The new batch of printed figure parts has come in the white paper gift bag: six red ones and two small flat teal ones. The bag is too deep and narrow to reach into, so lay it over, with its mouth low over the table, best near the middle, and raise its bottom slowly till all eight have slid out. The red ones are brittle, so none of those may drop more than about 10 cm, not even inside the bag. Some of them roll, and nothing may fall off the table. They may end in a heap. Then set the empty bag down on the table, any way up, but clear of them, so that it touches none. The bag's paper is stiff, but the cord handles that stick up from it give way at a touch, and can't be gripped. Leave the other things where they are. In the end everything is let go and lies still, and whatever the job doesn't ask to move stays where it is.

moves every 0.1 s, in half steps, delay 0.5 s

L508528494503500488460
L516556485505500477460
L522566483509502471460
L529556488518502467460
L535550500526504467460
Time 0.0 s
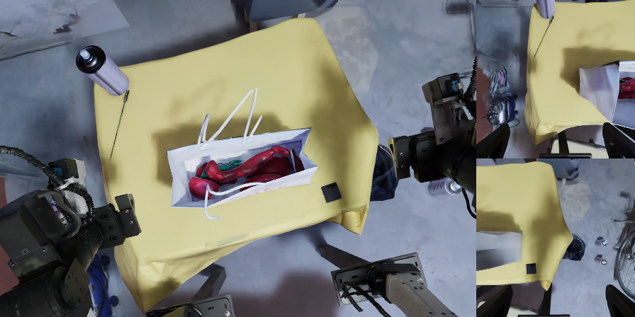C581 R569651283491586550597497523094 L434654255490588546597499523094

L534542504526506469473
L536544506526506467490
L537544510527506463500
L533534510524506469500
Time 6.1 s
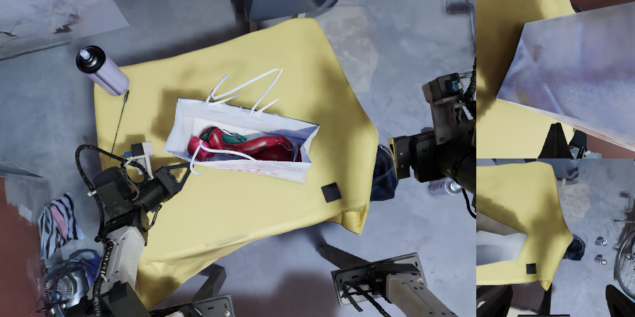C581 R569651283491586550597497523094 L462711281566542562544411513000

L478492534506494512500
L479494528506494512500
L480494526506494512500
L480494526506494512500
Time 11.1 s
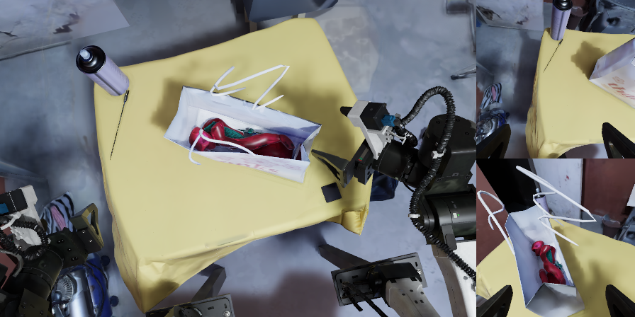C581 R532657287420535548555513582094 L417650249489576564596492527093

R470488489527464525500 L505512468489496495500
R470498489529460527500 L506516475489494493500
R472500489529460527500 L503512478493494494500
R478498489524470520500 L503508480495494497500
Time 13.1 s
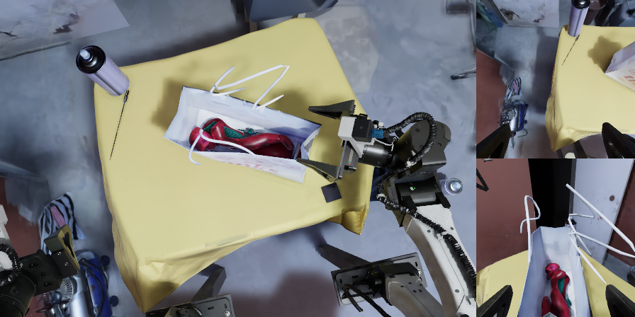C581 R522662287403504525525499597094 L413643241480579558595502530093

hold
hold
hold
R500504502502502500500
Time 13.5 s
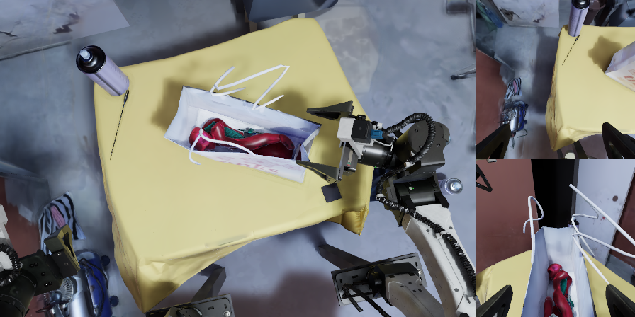C581 R522662286403504523523500597094 L413643241480579558595502530093

R499508504
R499516504506500501500
R499522506506502501500
R499532504508502502500
R500538502508502500500
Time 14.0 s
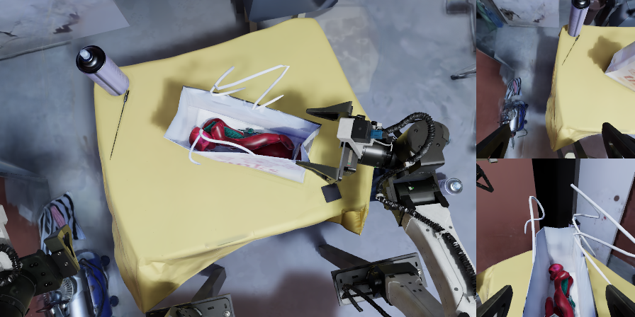C581 R522662286403504522523501597094 L413643241480579558595502530093

R500544502510502500500
R500548502510500500500
R500548502510500500500
R502546502510500500500
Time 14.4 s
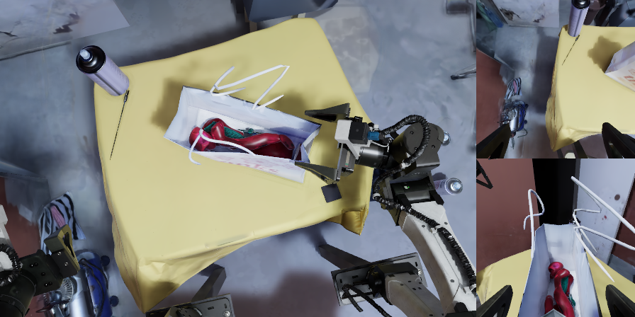C581 R521667286403503522522501598094 L413643241480579558595502530093

R502538500508500500500
R500536500506500499500
R500530498502500500500
R500528498498500500500
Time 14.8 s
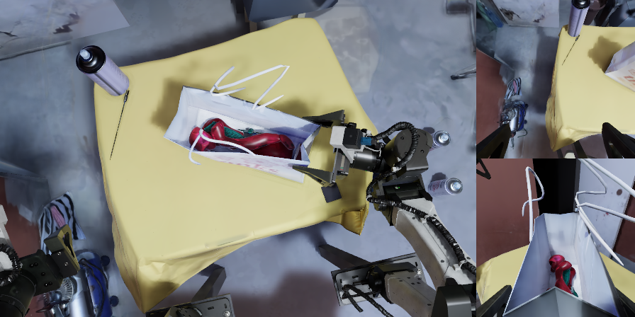C581 R521677286402504522522502598094 L413643241480579558595502530093

R501518496498500500460
R501512496496500499460
R501510496496498499460
R501510496496498499460
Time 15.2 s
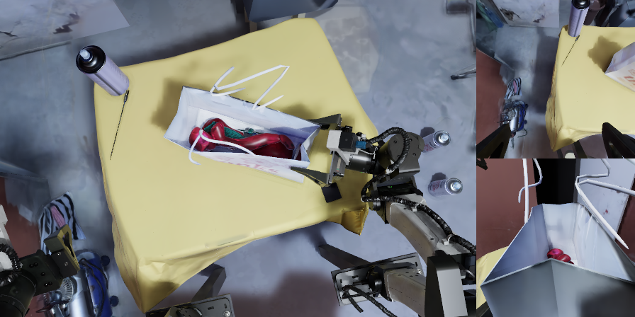C581 R521683286403503523523500597094 L413643241480579558595502530093

R501510496496498499460
R500508492486498497490
R501506488477496495490
R500494482464496494490
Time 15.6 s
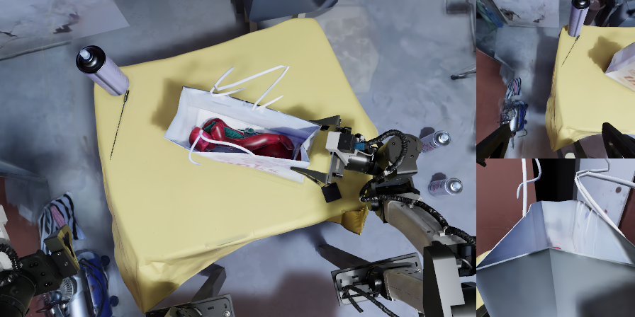C581 R521684286403503523523499597093 L413643241480579558595502530093

R500484475457494492490
R498466471444492493490
R496452464435490495490
R493440459433488497490
R490432455433488499490
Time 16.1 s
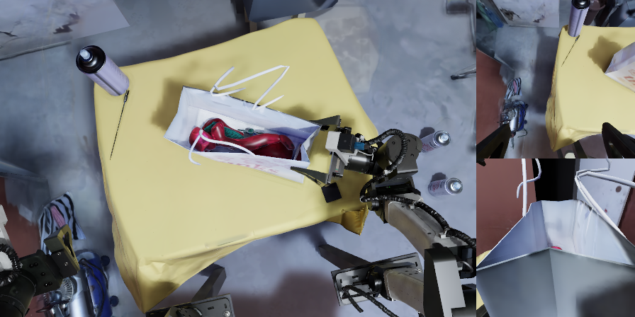C581 R522684286403505523523500597093 L413643241480579558595502530093

R486424454434488501490
R482416453438488502490
R480414454443488507490
R481410457446488510490
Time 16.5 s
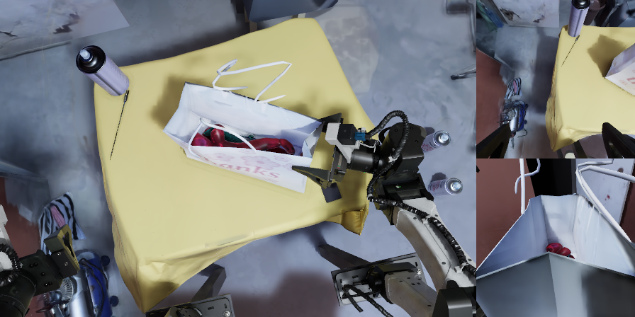C581 R522679285404514522525518595093 L413643241480579558595502530093

R482412461451490515490
R483408465457490519490
R482412469460490522490
R482412473462490524490
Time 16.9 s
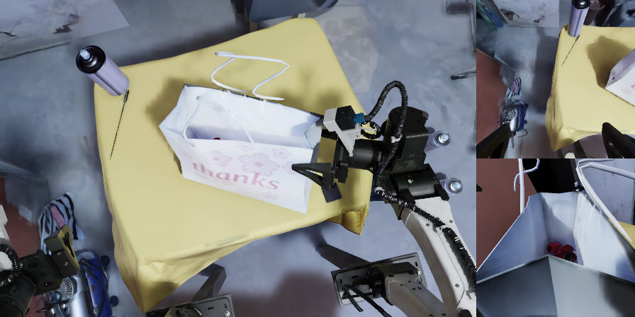C581 R520673283404522516525545586093 L413643241480579558595502530093

R481416475464488524490
R481420477466486525490
R482432481467486525490
R481444485467484525490
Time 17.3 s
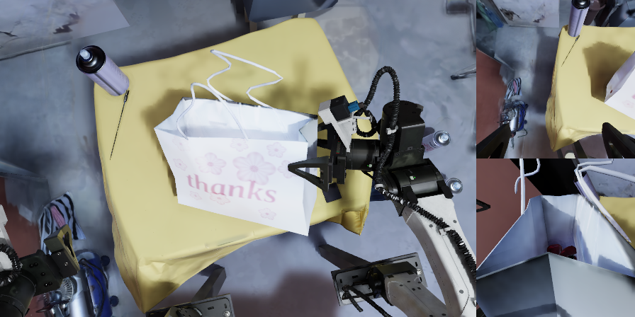C581 R518671280404525512525567570093 L413643241480579558595502530093

R480460487466484525490
R481476485462484524490
R481494485462482522490
R480504487462482522490
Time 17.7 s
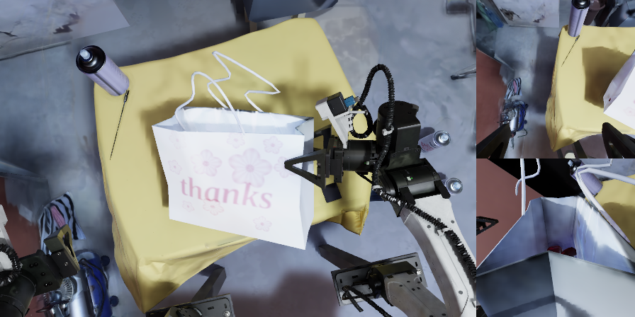C581 R517671279403524509525582552093 L413643241480579558595502530093

R481514492464482521490
R484516490468484521490
R486500491477482521490
R489490487483482521490
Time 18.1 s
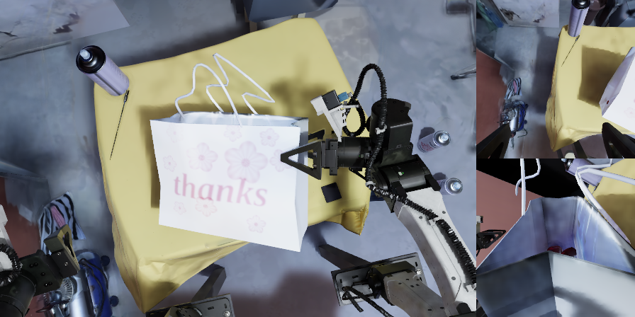C581 R514676281402521506522592533093 L413643241480579558595502530093

R489478487489482520490
R491478484492482519490
R492478482490482518490
R492474482492482517490
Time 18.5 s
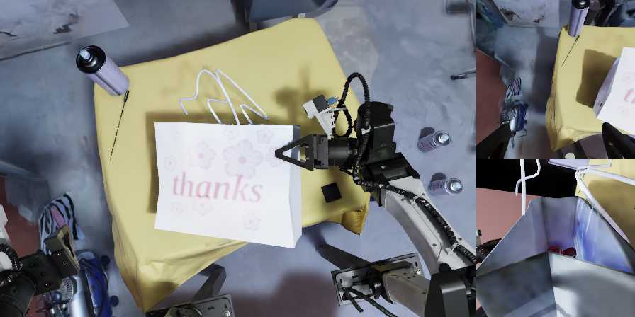C581 R513688282402520503520597512093 L413643241480579558595502530093

R492470482494482517490
R492468482494482517490
R494470482494482517490
R494472482494482515490
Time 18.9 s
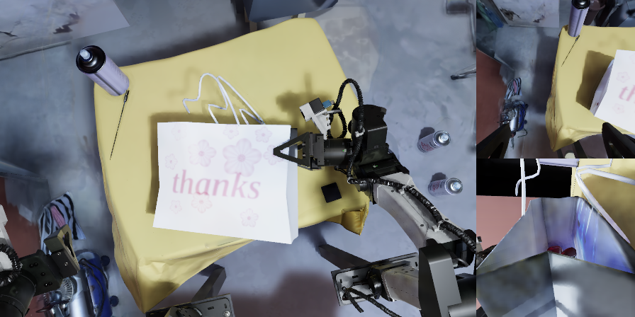C581 R512693282402519502519598505093 L413643241480579558595502530093

R494472482494482515490
R494466482496482516490
R494462480498482516490
R496458481499482514490
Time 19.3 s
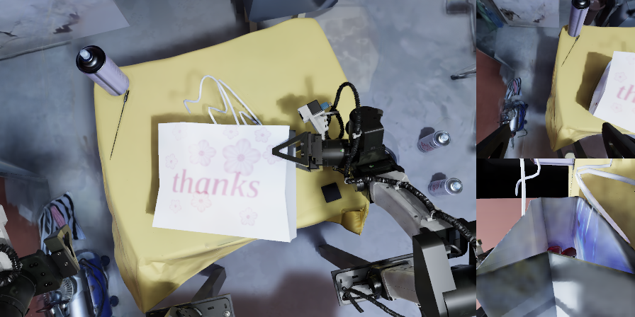C581 R512696282402518502518598501093 L413643241480579558595502530093

R496456481499482514490
R496456481499482514490
R496456481499482514490
R496456483499482514490
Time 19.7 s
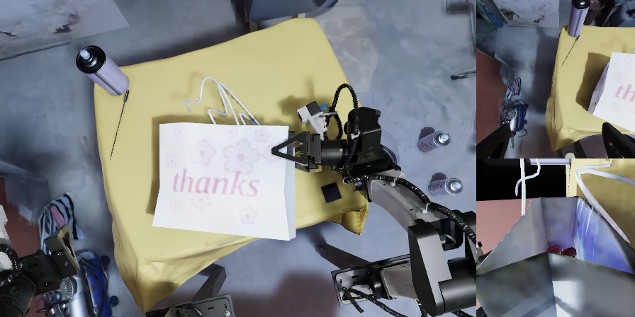C581 R511698283402518501517598499092 L413643241480579558595502530093

R497460487501484513490
R496464491504488509490
R497474493505492507490
R499484496503496503490
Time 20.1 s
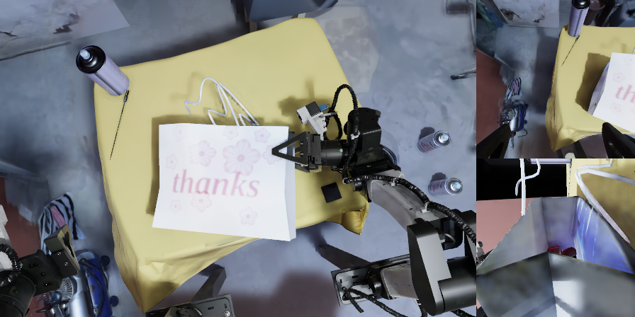C581 R511698282401516500516599498092 L413643241480579558595502530093

R500490498
R500492500
hold
hold
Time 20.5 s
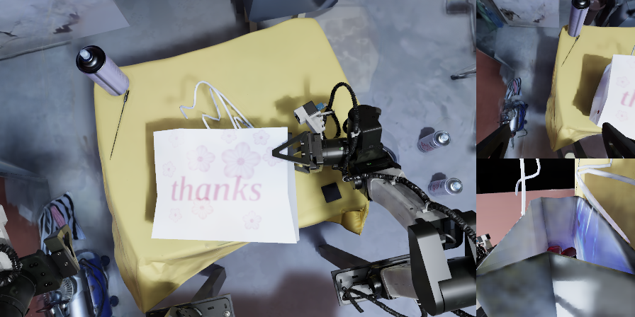C581 R511694281401512494512599498092 L413643241480579558595502530093

R500506500
R500506502
R500506502
R500504502
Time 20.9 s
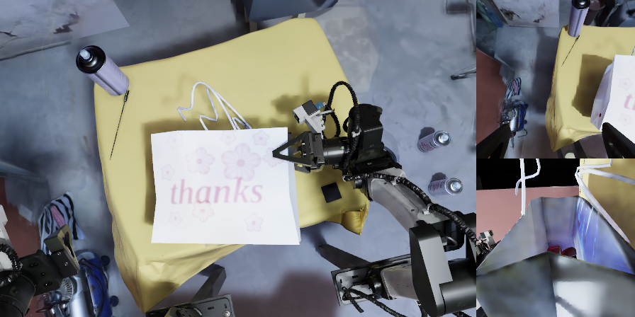C581 R511692280401510493510599500092 L413643241480579558595502530093

R502504502
R502504502
R501504504
R501502504
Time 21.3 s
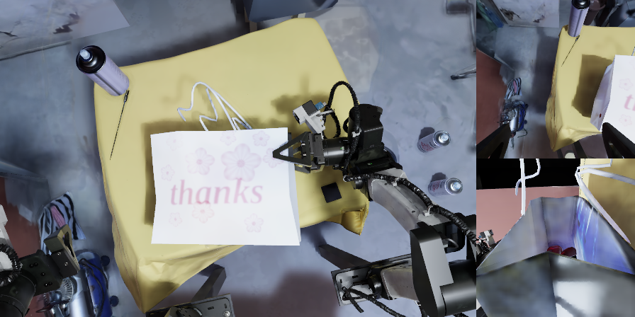C581 R511692280401511492511599499092 L413643241480579558595502530093

R501502504
R498532508492504500490
R497560512484504500490
R498560510484504500490
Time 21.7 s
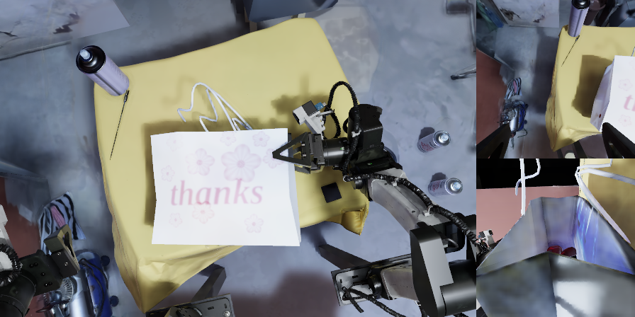C581 R511692280401511492511599500092 L413643241480579558595502530093

R497572503476504499490
R497564503473504500490
R497552505471506502490
R497546505467506501490
R498526502467506501490
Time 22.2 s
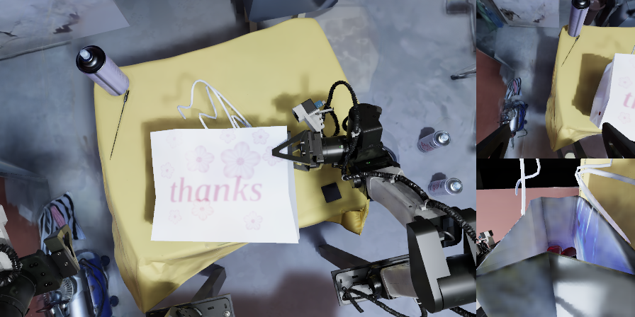C581 R510696282401510493510599497092 L413643241480579558595502530093

R497516503469504499490
R499514504469504499490
R499516506470504497490
R498514508470504497490
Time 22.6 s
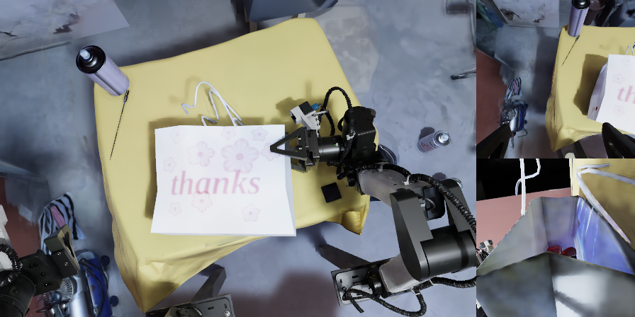C581 R510702284401509494509599486092 L413643241480579558595502530093

R499514512472504498490
R499514512472504498490
R499516512470504497490
R499516514472504498490
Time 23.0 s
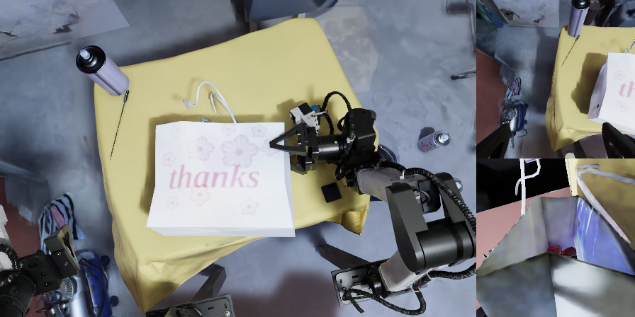C581 R509702284400508494509596475092 L413643241480579558595502530093

R501516515472504496490
R500516516474504496490
R500516516476504497490
R500516516478504497490
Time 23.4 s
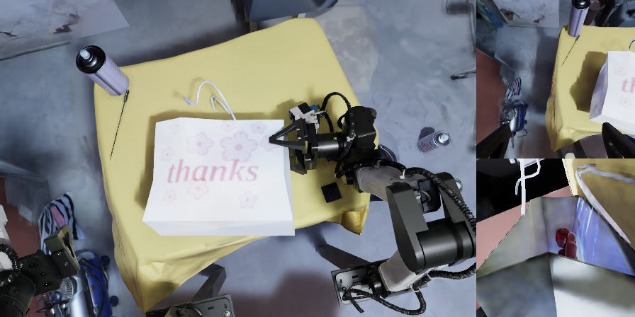C581 R509700286400507494509594466092 L413643241480579558595502530093

R502516517478504497490
R502518519479504495490
R502522519477504495490
R502524519477506495490
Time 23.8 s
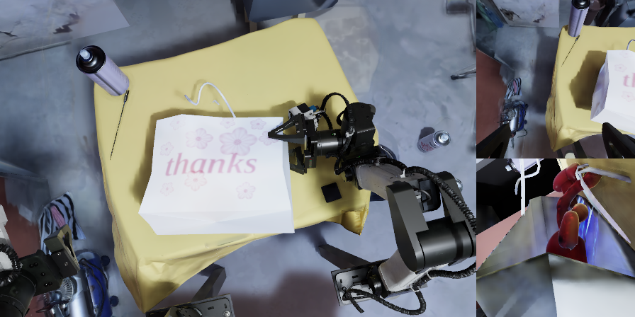C581 R509700287401507493510589455092 L413643241480579558595502530093

R502524517477506495490
R502526517475506494490
R504524519475506492490
R503524521475506492490
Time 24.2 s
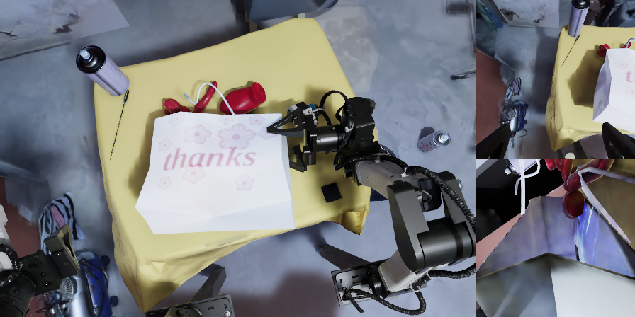C581 R508698289401507491510585448092 L413643241480579558595502530093

R502524519475506492490
R502524517477506493490
R502524517475504492490
R502524519477504493490
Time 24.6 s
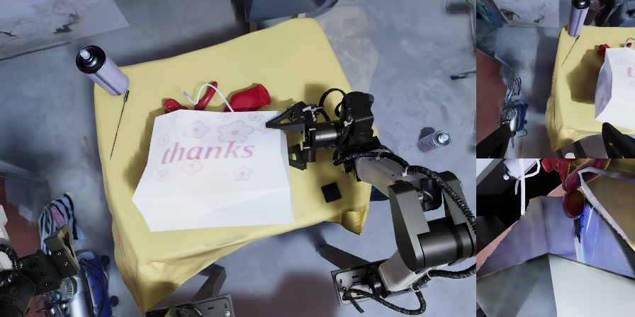C581 R508697290401507491511580441092 L413643241480579558595502530093

R502524517477504493490
R501526515477504493490
R501528513475504492490
R501526515475504492490
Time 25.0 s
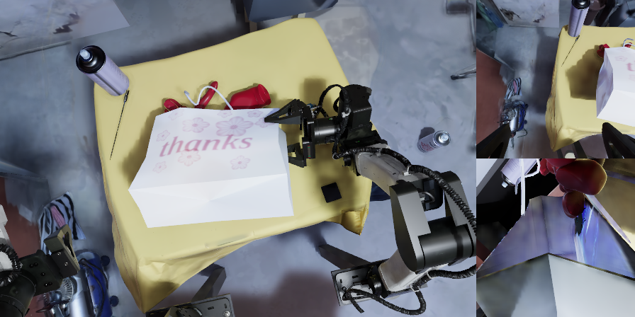C581 R507696292401509490513573433092 L413643241480579558595502530093

R503528515476504490490
R503530513476502490490
R504532511478502491490
R503536507478500491490
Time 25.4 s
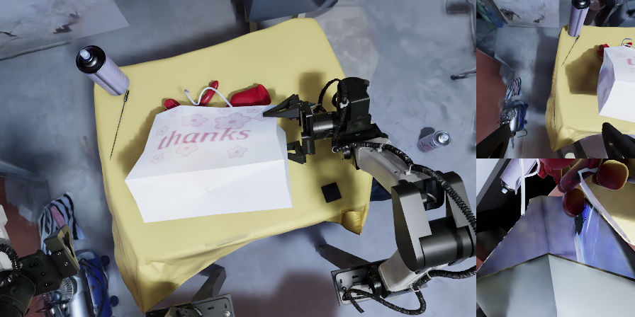C581 R507695294401510489515567427092 L413643241480579558595502530093

R502538502478500491490
R503540497478498491490
R504540491479498491490
R506540485479498491490
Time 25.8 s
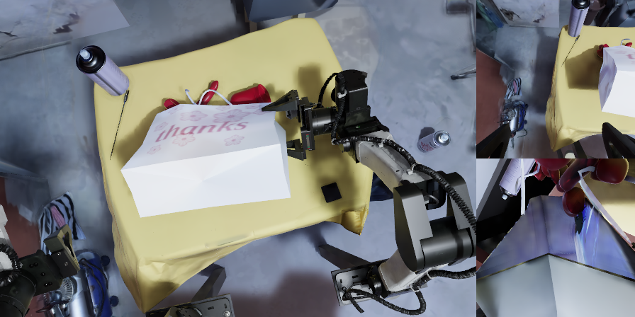C581 R506693296401511488516560421092 L413643241480579558595502530093

R505540479479496491490
R504538474483496492490
R505534470487496493490
R504536464489496493490
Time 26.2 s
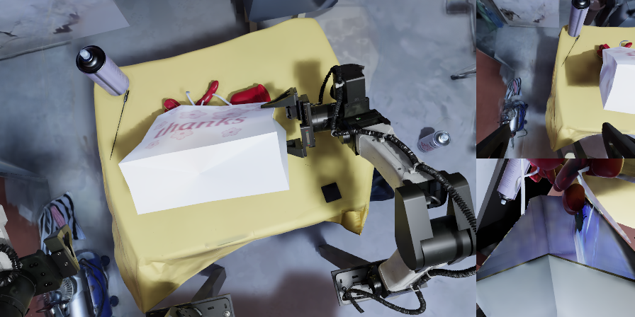C581 R506692296402513486519552417092 L413643241480579558595502530093

R505532460491498496490
R504530454493498496490
R506526448
R505514450
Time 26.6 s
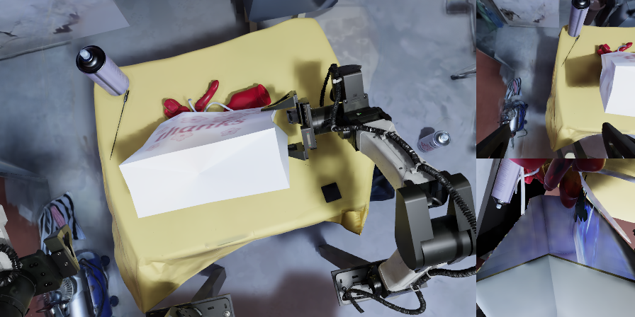C581 R507693294402514484521546414092 L413643241480579558595502530093

R505510452
R507512452
R506516454
R506516456
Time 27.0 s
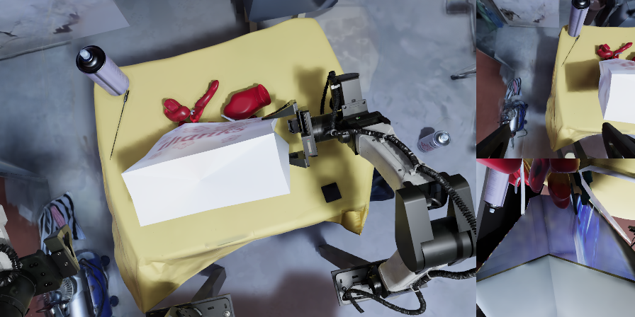C581 R507696288403515482523541412092 L413643241480579558595502530093

R506516456500500500490
R506516456
R506514458
R505514460
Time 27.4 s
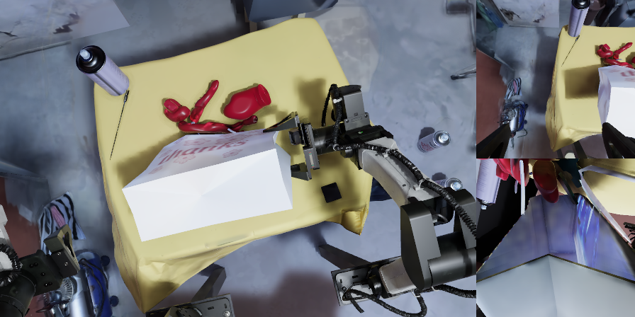C581 R508695282403515482523542412092 L413643241480579558595502530093

R504512464
R505514468
R505514470
R506514473502500500490
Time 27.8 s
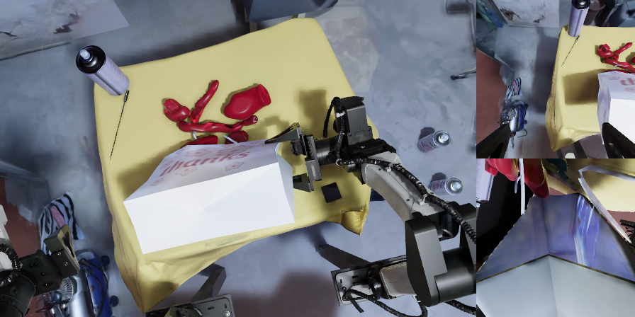C581 R509695276403514481523541412092 L413643241480579558595502530093

R506512473
R507506471505500503490
R507500469509500504490
R508492467513500505490
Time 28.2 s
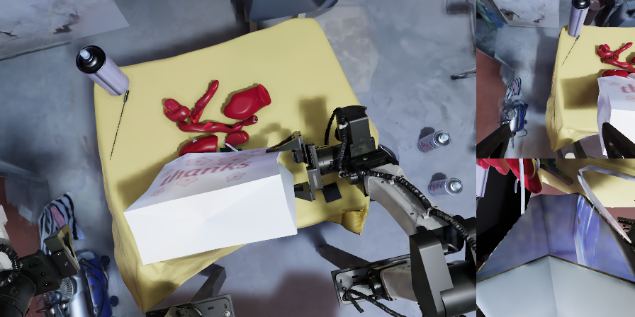C581 R509694272403514481523542412092 L413643241480579558595502530093

R507486469517500506490
R508484467519500508490
R508486467519500508490
R507484469519500508490
